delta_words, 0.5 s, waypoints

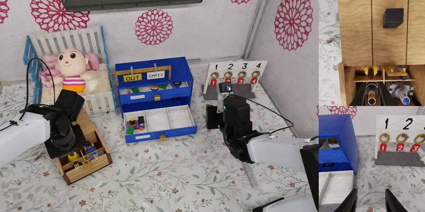R 185 626 540, -11 40 91, 99 1 11, 45. L -277 663 401, -18 94 29, 86 1 50, 21. Camera 745, 0 76 66, 100 0 0

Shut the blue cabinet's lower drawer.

R left 51 down 16 near 49 tipaway 2 cw 1 tipleft 1 open 1 L right 3 up 16 near 6 tipaway 0
